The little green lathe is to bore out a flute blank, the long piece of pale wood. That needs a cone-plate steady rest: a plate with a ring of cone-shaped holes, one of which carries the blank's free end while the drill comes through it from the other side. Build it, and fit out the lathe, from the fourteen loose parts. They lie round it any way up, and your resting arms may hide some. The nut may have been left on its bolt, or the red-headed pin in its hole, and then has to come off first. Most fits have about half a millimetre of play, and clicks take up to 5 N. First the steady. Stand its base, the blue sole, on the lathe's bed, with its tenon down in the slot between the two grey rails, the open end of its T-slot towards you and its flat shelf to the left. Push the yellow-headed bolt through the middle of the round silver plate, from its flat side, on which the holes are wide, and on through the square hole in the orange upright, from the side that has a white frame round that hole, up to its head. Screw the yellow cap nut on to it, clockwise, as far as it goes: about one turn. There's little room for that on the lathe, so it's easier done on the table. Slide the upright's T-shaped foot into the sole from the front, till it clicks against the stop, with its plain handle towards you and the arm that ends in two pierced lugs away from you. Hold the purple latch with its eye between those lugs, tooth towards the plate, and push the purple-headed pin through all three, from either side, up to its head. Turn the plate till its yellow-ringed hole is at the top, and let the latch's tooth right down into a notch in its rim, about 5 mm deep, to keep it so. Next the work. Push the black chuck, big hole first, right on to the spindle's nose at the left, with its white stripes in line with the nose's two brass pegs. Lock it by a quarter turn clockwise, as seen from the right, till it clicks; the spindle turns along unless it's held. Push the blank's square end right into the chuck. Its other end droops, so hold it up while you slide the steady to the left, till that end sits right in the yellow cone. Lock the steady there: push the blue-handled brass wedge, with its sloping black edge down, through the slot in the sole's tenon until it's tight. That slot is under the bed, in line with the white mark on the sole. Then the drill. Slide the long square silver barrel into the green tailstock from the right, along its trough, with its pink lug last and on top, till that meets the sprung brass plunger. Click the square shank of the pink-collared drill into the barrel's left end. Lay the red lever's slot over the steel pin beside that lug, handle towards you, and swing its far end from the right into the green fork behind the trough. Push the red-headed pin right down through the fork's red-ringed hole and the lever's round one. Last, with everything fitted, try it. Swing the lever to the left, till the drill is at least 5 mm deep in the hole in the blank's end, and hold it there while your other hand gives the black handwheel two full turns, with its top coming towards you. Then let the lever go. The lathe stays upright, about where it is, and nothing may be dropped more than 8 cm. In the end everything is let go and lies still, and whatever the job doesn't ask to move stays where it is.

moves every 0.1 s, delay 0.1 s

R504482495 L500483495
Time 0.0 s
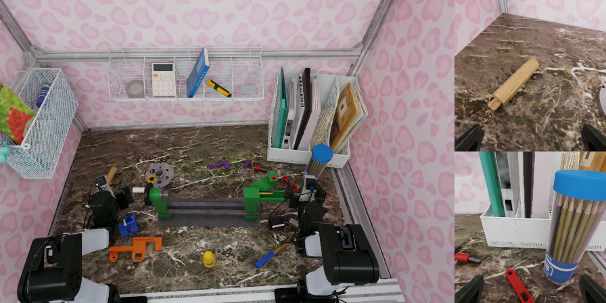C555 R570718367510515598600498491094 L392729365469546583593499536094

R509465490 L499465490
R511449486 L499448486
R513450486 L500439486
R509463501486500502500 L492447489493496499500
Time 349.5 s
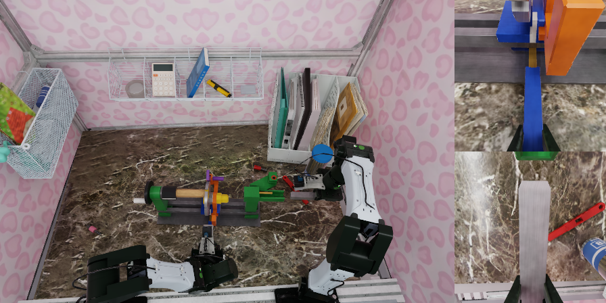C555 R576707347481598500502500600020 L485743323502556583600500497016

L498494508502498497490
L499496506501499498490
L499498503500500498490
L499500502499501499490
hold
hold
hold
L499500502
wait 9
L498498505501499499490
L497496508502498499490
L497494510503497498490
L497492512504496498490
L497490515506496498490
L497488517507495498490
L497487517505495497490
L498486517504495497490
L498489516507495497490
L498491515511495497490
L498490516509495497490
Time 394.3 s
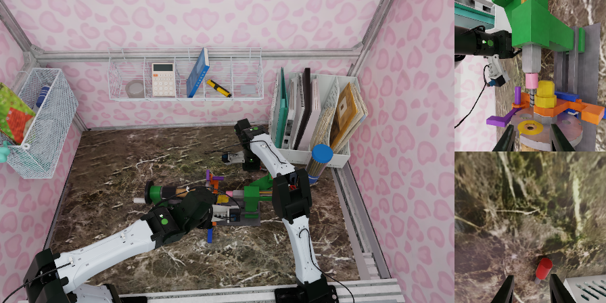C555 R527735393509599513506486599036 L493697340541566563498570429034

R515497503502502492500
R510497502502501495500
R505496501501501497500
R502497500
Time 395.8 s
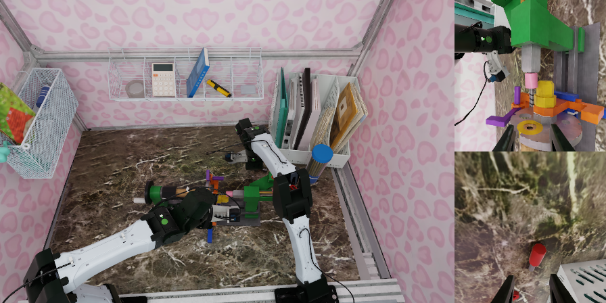C555 R531734394517597516507483598036 L493697340541566563498570429034

hold
R503507502
R505513505
R506517506500501500500
R506521506
R504524505
R502526503
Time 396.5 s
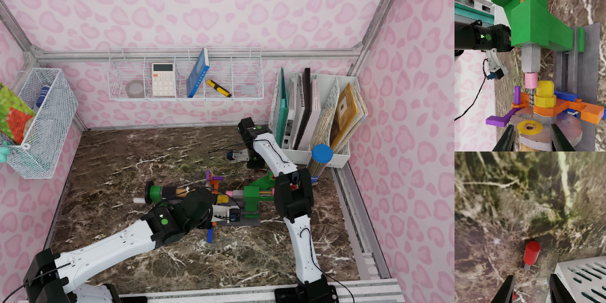C555 R533735396516597517509481598036 L493697340541566563498570429034

R501524502
R501522502
R501521502
R501520502
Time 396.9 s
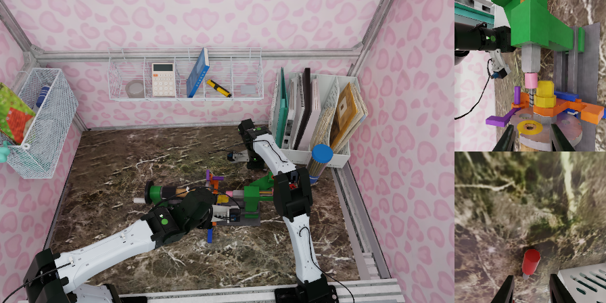C555 R534738397517597517509482598036 L493697340541566563498570429034

R501519501498498499496
R501517501
R501515500
R501515499
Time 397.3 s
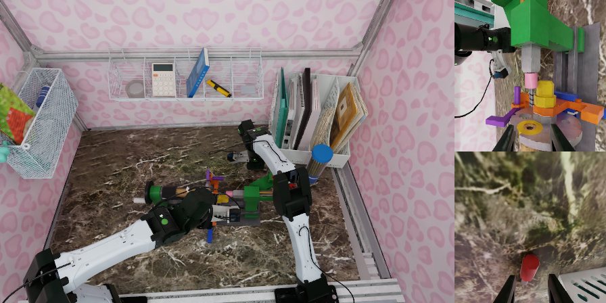C555 R534739398516597517509481598034 L493697340541566563498570429034

R501515499498498499500
R502515498497498499500
R502515498497498499500
R501513498498498499500
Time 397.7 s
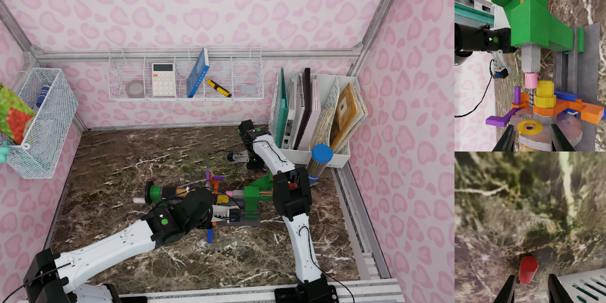C555 R534740398516597517509481598034 L493697340541566563498570429034

R501509498
R500503500
hold
hold
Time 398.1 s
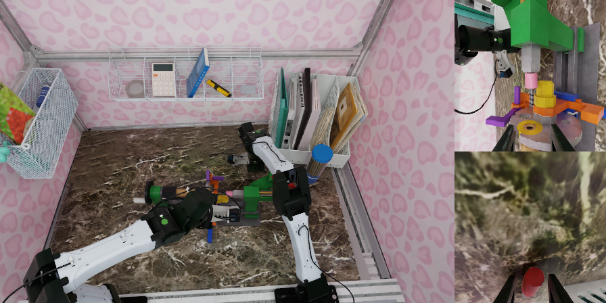C555 R534743398517597516507483598033 L493697340541566563498570429034

R500500499500500500466
R500500499500501500466
R500499500500501500484
R499498500500501500485
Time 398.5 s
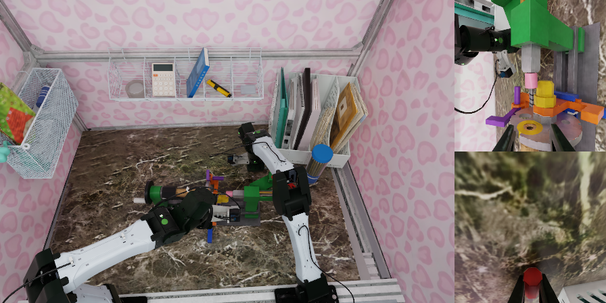C555 R534744398517597516507482598016 L493697340541566563498570429034

R499498500500500500485
R499498500
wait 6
R500498501
hold
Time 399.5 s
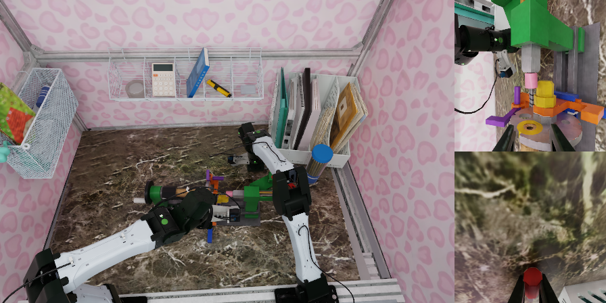C555 R534744398517597516507483598016 L493697340541566563498570429034

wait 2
R496485497 L491502494494495497500
R493471493 L481505488488490494500
R494473493 L481505489489491495500
R489464492503503503490 L480506489488489495500
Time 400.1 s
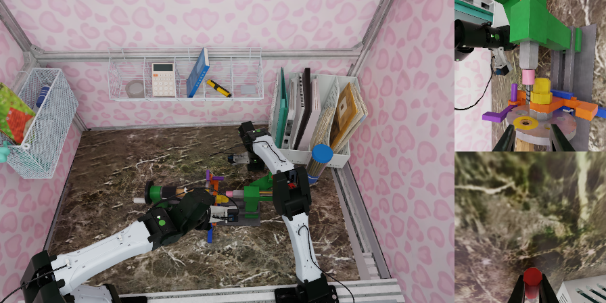C555 R534741397517597515508483598016 L491697338541567562502567426034

R484455492506505505490 L481509489487489496500
R480443493510507507490 L478512487484487496500
R482448497510505507490 L482511490487490497500
R481448495510506509490 L482509489488490497500
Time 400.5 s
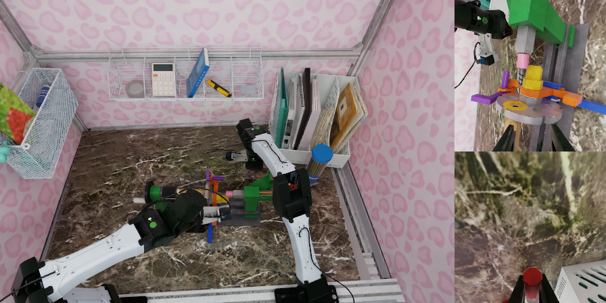C555 R531733395515597517513481597016 L486697335539571559513559420034

R481451493510508510490 L482510488487489497500
R479450490510509511490 L479510486486488497500
R482459491508507509490 L483508490488490498500
R482459487508507510490 L482509489488489498500
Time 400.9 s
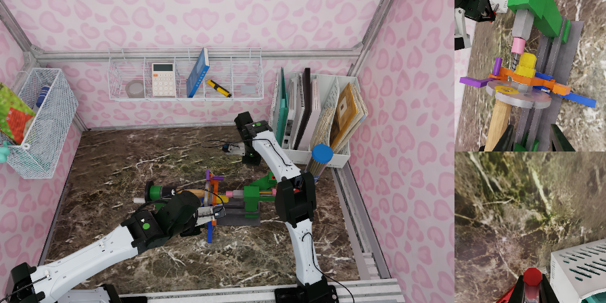C555 R526721394509597525521474594016 L482698332537574555523551417034

R481461483507508511490 L482510489487488498500
R480457480507510512490 L480510487486487497500
R482462486507507510490 L483509490489489498500
R481462483507507511490 L483509489488489498500
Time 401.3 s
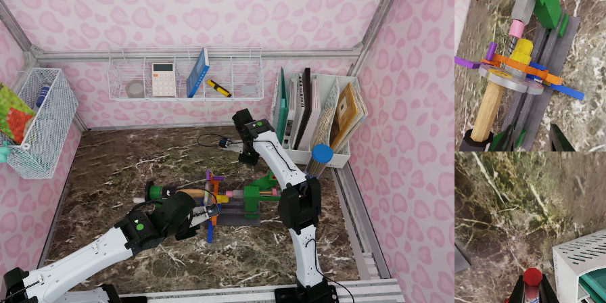C555 R522711390502596529531472591016 L477699329535578552532542415034

R481464479506508513490 L482510488487488498500
R479461474506510515490 L480510487486486498500
R482466481506507512490 L484509489489489499500
R481466479506507513490 L484509488489489499500
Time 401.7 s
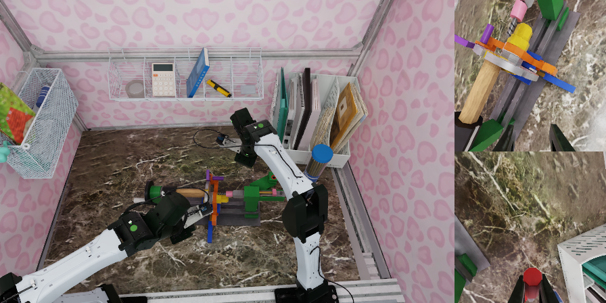C555 R518702383495595532540472587016 L473700326534581548542532415034

R481469475504508514490 L483510488488488499500
R479469469503509516490 L480510487486486499500
R482472478504507514490 L484508490489488500500
R482473474503507514490 L485509489488488500500
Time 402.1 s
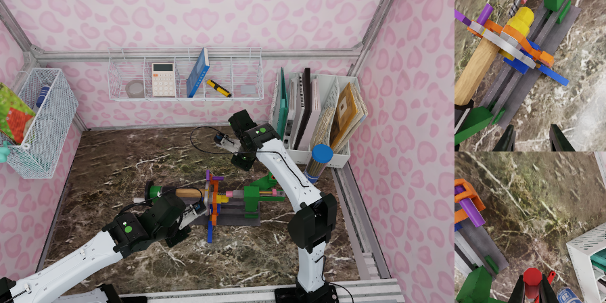C555 R514695375488593534549476584016 L470701323532584544551523417034

R482477470501508515490 L485509489488488500500
R480479462500509516490 L483508488487486499500
R483481472501507514490 L486506491490489500500
R484483471500507514490 L486506490490488500500
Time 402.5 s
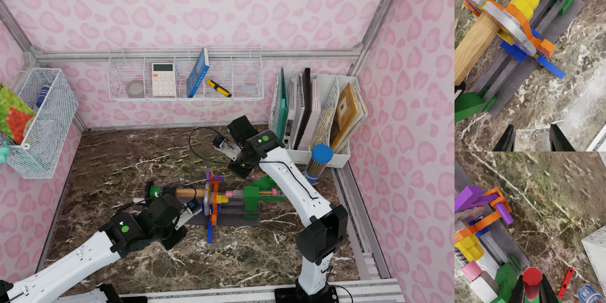C555 R510691365481593533557484580016 L466702321530587539560515421034

R485489469498508514490 L486508489488487500500
R484495460496508514490 L484508488487485500500
R486492470498506512490 L486506490489488500500
R488494471497506511490 L487506490489487500505
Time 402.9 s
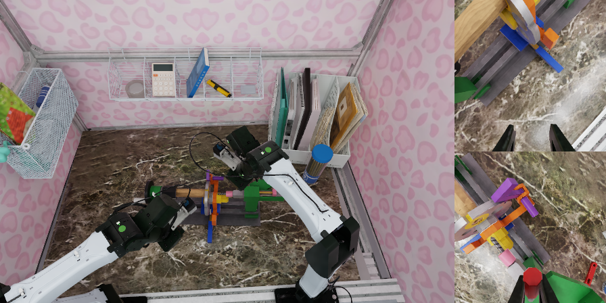C555 R508690354475592529564494577016 L464703318528590535568507427034

R489500470496507511490 L486506489489486500505
R490509461493507510490 L485506488487484500500
R490504470495505509490 L487505490490488501500
R492504473496505508490 L488506491489488501500
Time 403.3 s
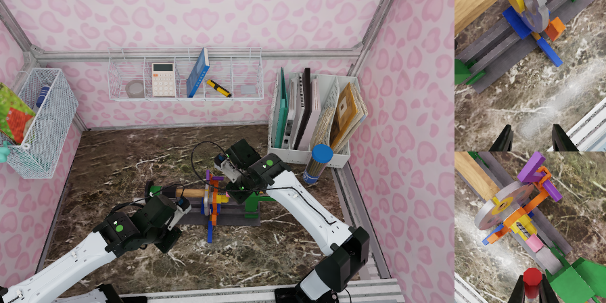C555 R507693343471593523569503573016 L461704316526592530576500435038

R493509473495506507490 L489505491489487501500
R495518465492506505490 L487505490488485501500
R495511474494504505490 L490504492491488501500
R497512477495505504490 L490504492490488501500
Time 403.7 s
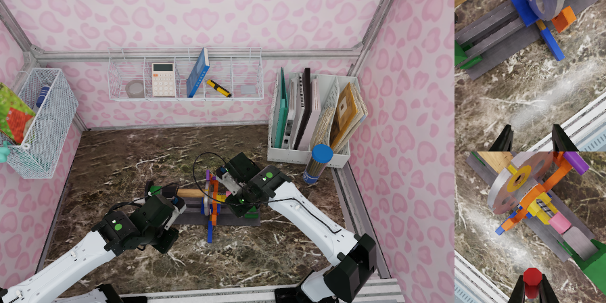C555 R507698333471594515572511568016 L459705314524594525583494444038

R499516475494505503490 L490503492490487501500
R501524467492505501490 L489504491488485502500
R499516476495504502490 L491503492491488502500
R501516479495505501490 L492503493490487502500
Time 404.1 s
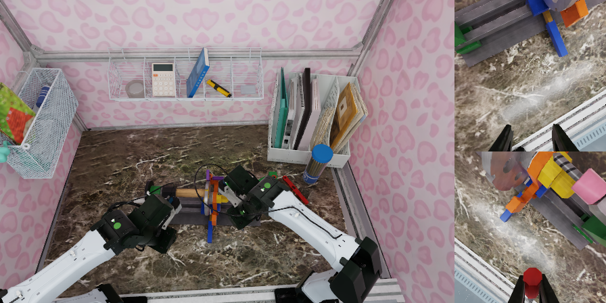C555 R509705324474596507575516564016 L457706312523595521588489454038

R503519479495505500490 L493503493490486502500
R506526472493505498490 L492503493488484502500
R504520478495504499490 L493503494490487502500
R505520481495504498490 L493502495490487503500
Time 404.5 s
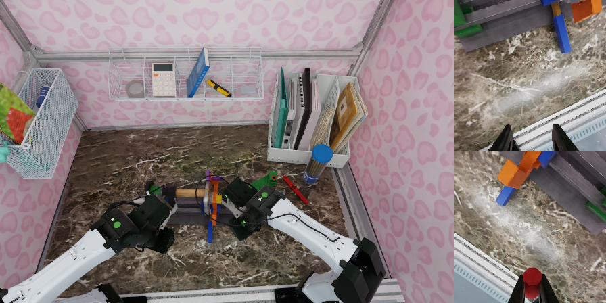C555 R511713316479598500579517559016 L455707310522596516593485466038

R508522481496505497490 L494503494490486503500
R512529476494506494490 L493503494488485503500
R509521481496504496490 L494503495490488503500
R511522485497505494490 L494502495490487503500
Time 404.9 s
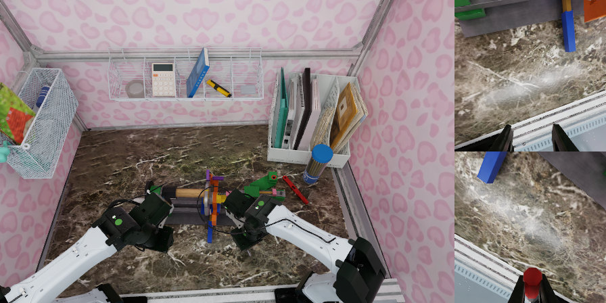C555 R515721309486599493583515554016 L455708309521597512596482478038

R513526487498506492490 L495502494489485504500
R518532484497506489490 L494503494488484504500
R518535488498507488490 L494503493487482504500
R515533495501507489490 L494503493488483504500
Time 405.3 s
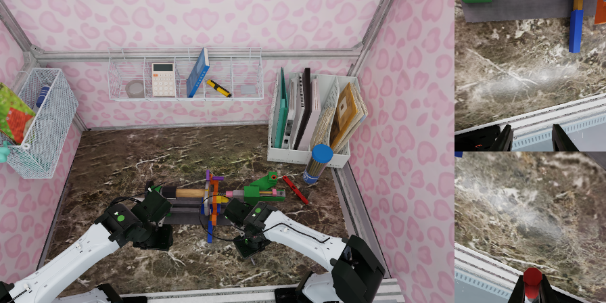C555 R519728305494599488587511548016 L454709308520598507598481491038

R511530500503506491490 L495502493488484504500
R508524502504505493490 L495502494490486504500
R505520503504503496490 L495503494488483505500
R503518502503502498490 L495503493486481506500
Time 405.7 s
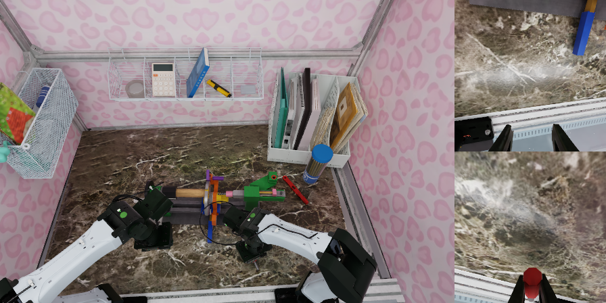C555 R523736304503599488590503543015 L454709307519598502598481505038

R502514501 L495502494488483506500
R502513501 L495502493488484506500
R502512501 L495502492488485506500
R503513500 L495502493488484506500
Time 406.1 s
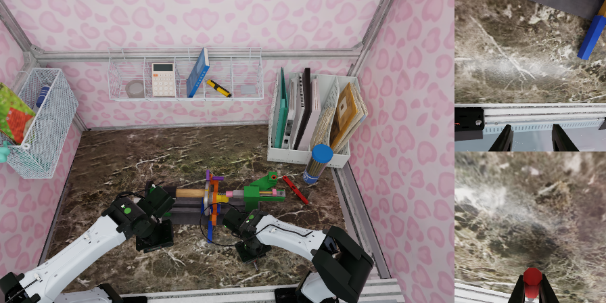C555 R522740304503599489591502541015 L455710307518598497596483521038

R504511499 L495502494489486506500
R504508499 L495501493488483507500
R504506500 L496501492485480507500
R504505499 L497502491484477508500
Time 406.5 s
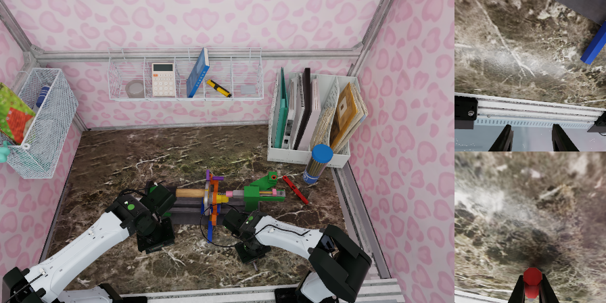C555 R522742304503599489591502541015 L455711306518598492593486534038

R504505499 L496502490483475509500
R504503499 L496501491486482508500
R502502499 L494500492489488507500
L493499493492493506500
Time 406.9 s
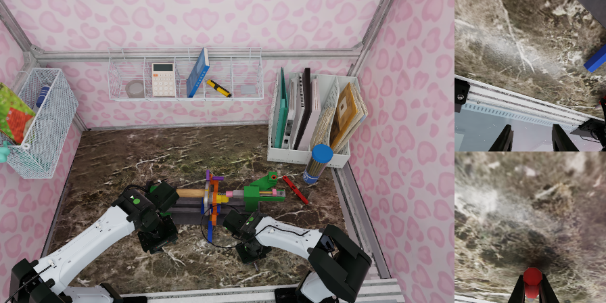C555 R523743304504599490591501541015 L456711306517597485585493552038

L493499493493495506500
L493500493494496506500
L493500493494497506500
L494500494495498505500
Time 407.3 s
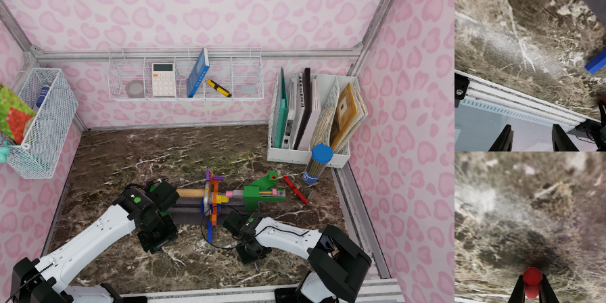C555 R523743304504599490591500542015 L456711305517597483583495555038

L495500495496499504500
L496500497
L497500498
hold
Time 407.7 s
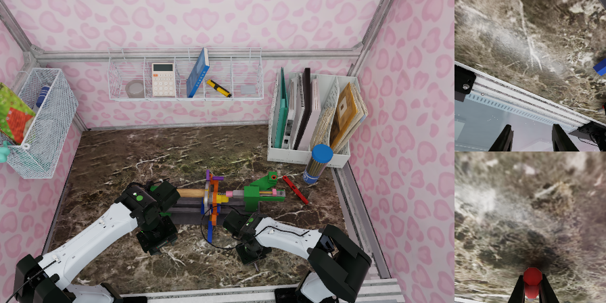C555 R523743304504599490591500542015 L455711304514597479582500557038

hold
hold
hold
R500500500500500500515
R500500500500500500515
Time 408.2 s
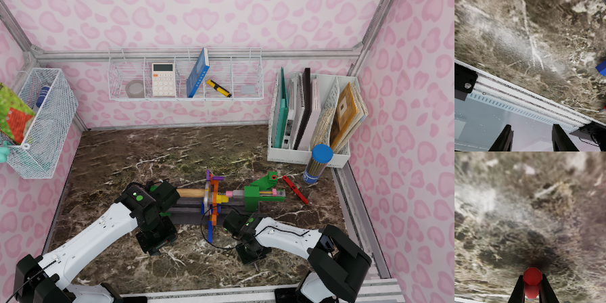C555 R523743304504599490591500542016 L454711303513597479582501557038

R500500500500500500517
R500500500500500500505
hold
hold
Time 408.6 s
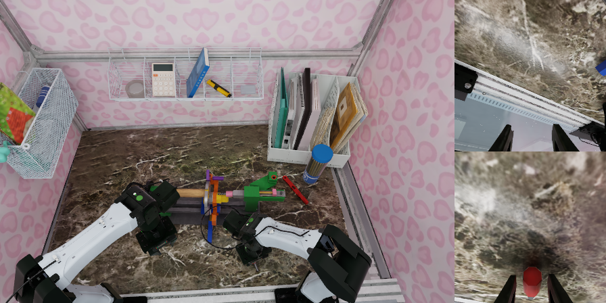C555 R523743304504599490591500542033 L454711303513597479582501557038

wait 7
R499485502
R499470504
R498471504
R501465505502496501500
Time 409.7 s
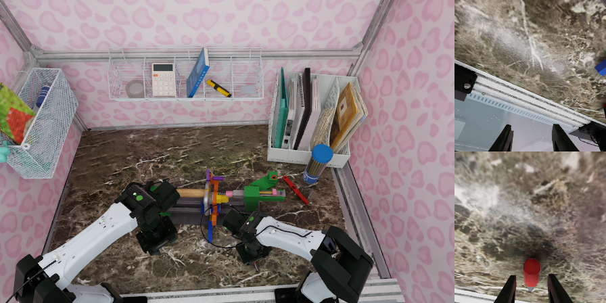C555 R523739305504600491591501542033 L455711304514597479582501557039

R508463503503491500500
R511456504504488500500
R516454508505486503500
R523457509505485504500
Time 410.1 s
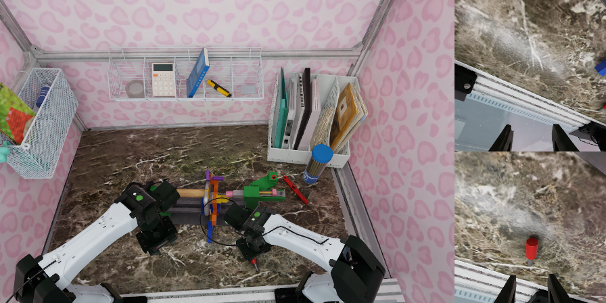C555 R523728306500600496588502548033 L455711304514597479582501557039

R531461508504484504500
R523473505502487502500
R524477508503488505505 L514500501501502500500
R527481512503489508505 L528500501501504500500
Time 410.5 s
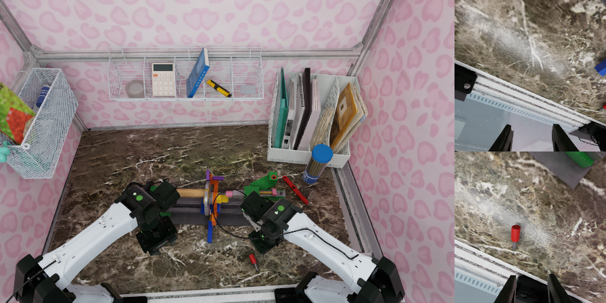C555 R530717309495600501583504555034 L455711304513597479582501557039

R531479516504490512500 L539500503501505500500
R529482518507491514500 L544501498502504500500
R523487519509490515500 L544501494502502500500
R519491520510491516500 L541501490502502500500
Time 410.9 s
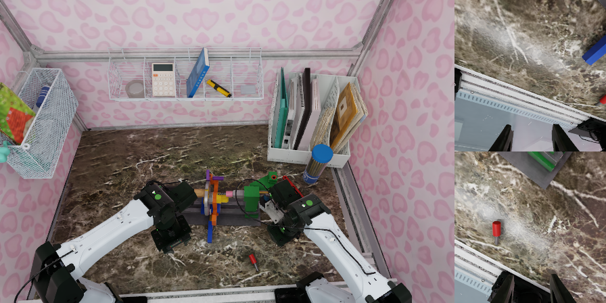C555 R542712315486599506583508555037 L466711304512597479586501550039

R517497523511492515500 L541502490503501500500
R517500526513493515500 L541503489502500500500
R515501528515493514500 L540504489502500500500
R517501532518495512500 L541505490
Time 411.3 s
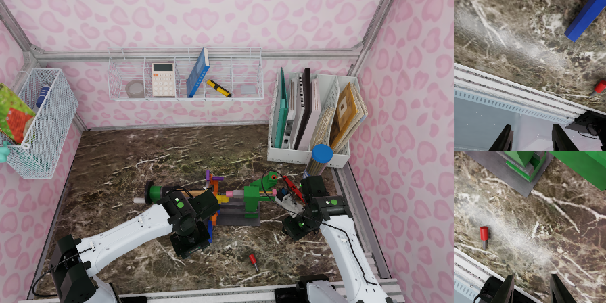C555 R551712321474596514583515555037 L479712300511597479589500546039

R519502534520496511500 L542506491502499500500
R520502534520497510500 L541506492
R524504535521497509500 L542509494502499500500
R526505536522498508500 L542511496501499500500
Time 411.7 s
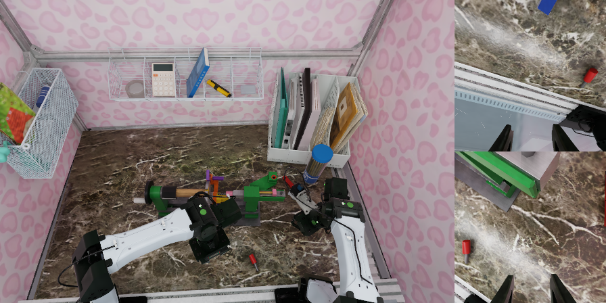C555 R559714328466590528583515553037 L493714298511597479590499544039

R527505535522498507500 L540512497
R528506534523498505500 L539515501500500501500
R530507534524499504500 L538516504
R531509533524499503500 L536518506
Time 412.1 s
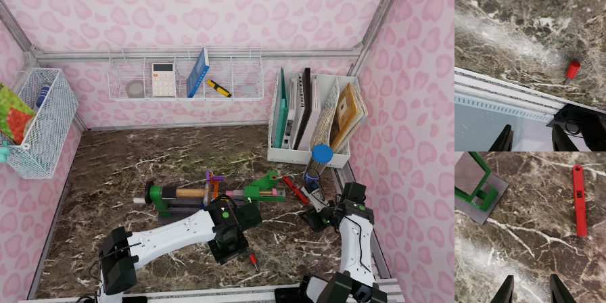C555 R569719336462582542585513551037 L506718299512597480590498544039

R529513534524499503500 L530522508499501502500
R526514534524498502500 L524523509498501502500
R523514532523498501500 L519522509498501502500
R520509529521498500500 L514519507498502502500
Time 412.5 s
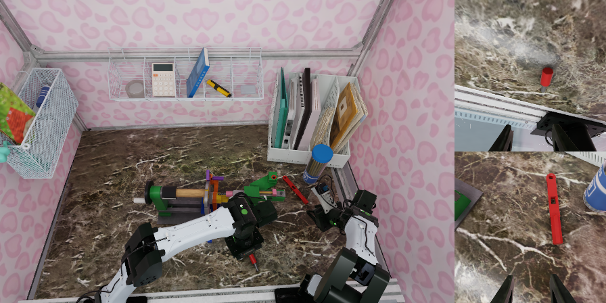C555 R577727343460573555587510549037 L517725303512597480590497544039

R513505526519497500500 L508517505498502502500
R508504523516497499500 L505515503498502502500
R504504519513497500500 L502514501498502502500
R502503517511497500500 L503513500
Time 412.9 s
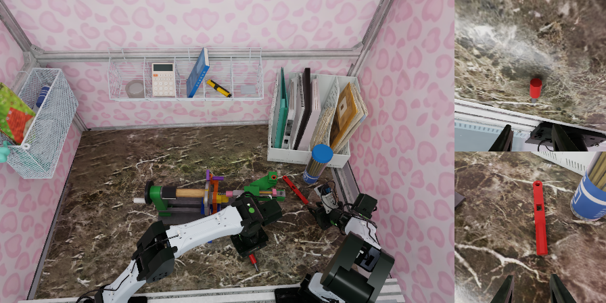C555 R580732348460566563586504550037 L521730306511597480590499543039

R502502515509498501500 L503511499
R501502513508498502500 L504510500
R499502511507498502500 L505510500
R498503511506498503500 L505511501
